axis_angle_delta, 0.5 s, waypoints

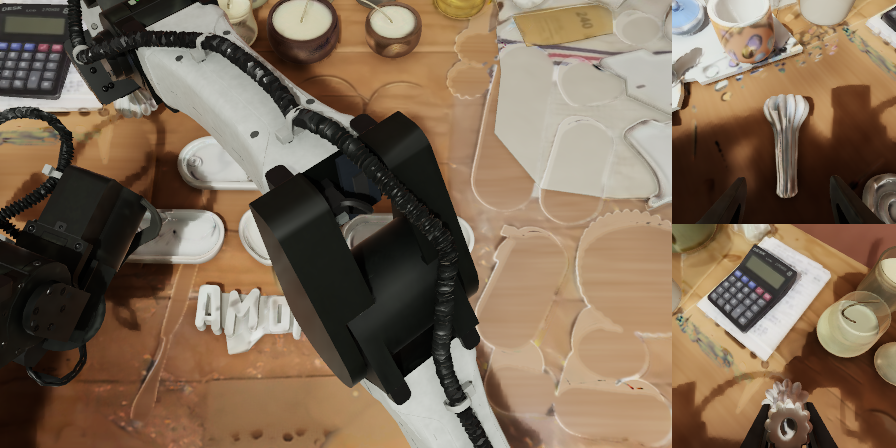R 503 173 119, 53 46 -71, 65 -76 0, 24. L 264 250 74, 39 63 -68, 85 -52 0, 59. Camera 43 -66 625, 46 1 -89, 1 -100 0

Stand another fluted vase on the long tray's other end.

right position: -1.6 -5.0 0.7; rotation: 0.04 -0.10 -0.99 3.8; gripper: 0.7
left position: 1.0 1.4 -3.9; rotation: 0.37 0.51 0.78 0.8; gripper: 5.8
